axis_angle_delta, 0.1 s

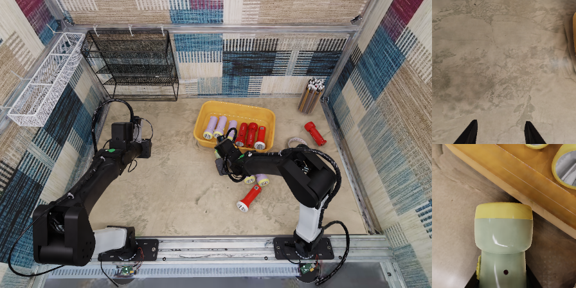R 341 -39 14, 53 21 -83, 37 -93 0, 35. L 356 277 141, 70 -6 -71, -9 -100 0, 47. Camera -158 -4 892, 56 0 -83, -1 -100 -1

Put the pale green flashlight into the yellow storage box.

right position: -1.7 -0.9 2.4; rotation: -0.53 -0.22 -0.82 0.5; gripper: 0.0
left position: 0.0 0.0 0.0; gripper: 4.6
